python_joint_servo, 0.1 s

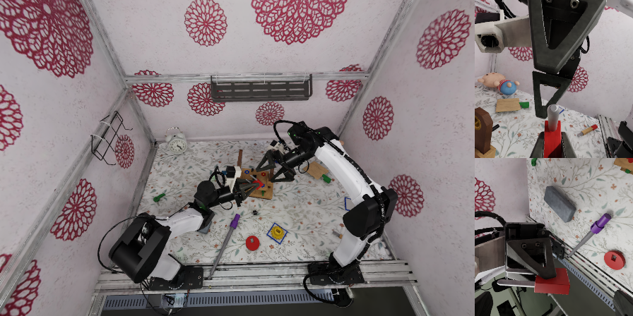R joints 21 103 107 -81 -52 22, 284 -49 293, -14 78 -61, 4 -61 -79, 98. L joints -34 84 32 60 40 -20, 258 -5 269, 26 -96 11, -94 -23 24, 12. Camera -133 65 891, 64 -1 -77, -3 -100 -1
right.servo_j([0.374, 1.795, 1.876, -1.409, -0.903, 0.387])
right.gripper.move(0.098)
left.servo_j([-0.602, 1.465, 0.554, 1.050, 0.692, -0.350])
left.gripper.move(0.012)

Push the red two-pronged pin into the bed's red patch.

right.servo_j([0.310, 1.727, 1.751, -1.311, -0.927, 0.130])
left.servo_j([-0.644, 1.510, 0.608, 1.007, 0.607, -0.504])
left.gripper.move(0.000)
